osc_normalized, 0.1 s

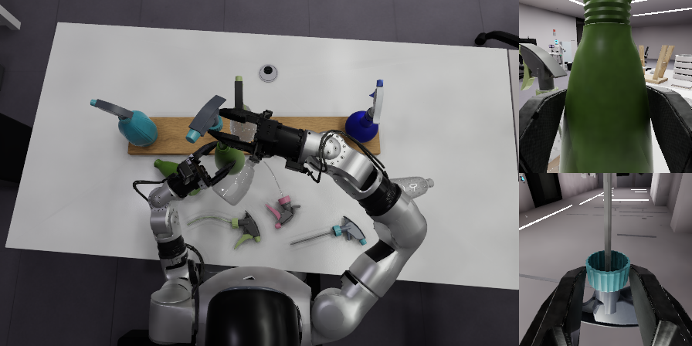R 310 55 404, 24 97 6, -97 24 3, 28. L 314 69 209, 56 -80 22, -82 -57 2, 50. Camera 140 -20 859, 20 2 -98, 1 -100 -2

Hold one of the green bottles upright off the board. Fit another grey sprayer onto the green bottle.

[-0.002, 0.003, -0.039, 0.000, 0.000, 0.000, 1.00, 0.000, 0.000, 0.000, -0.003, 0.001, -0.002, 0.74]
